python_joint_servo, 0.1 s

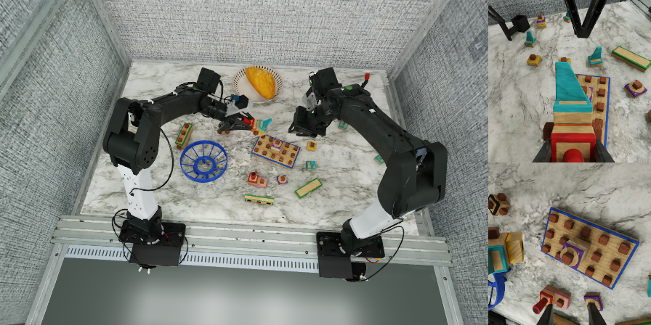R joints 21 92 75 -53 -19 29, 317 -124 157, 19 40 -90, -3 -91 -42, 27. L joints -20 110 75 -25 59 64, 348 22 142, -6 -89 -45, -99 12 -12, 31. Camera -173 11 865, 46 3 -89, 6 -100 0
right.servo_j([0.361, 1.603, 1.313, -0.931, -0.324, 0.502])
right.gripper.move(0.027)
left.servo_j([-0.345, 1.913, 1.304, -0.437, 1.033, 1.114])
left.gripper.move(0.031)

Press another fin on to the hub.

right.servo_j([0.365, 1.645, 1.191, -1.094, -0.022, 0.348])
right.gripper.move(0.028)
left.servo_j([-0.344, 1.896, 1.297, -0.426, 1.027, 1.100])
left.gripper.move(0.000)
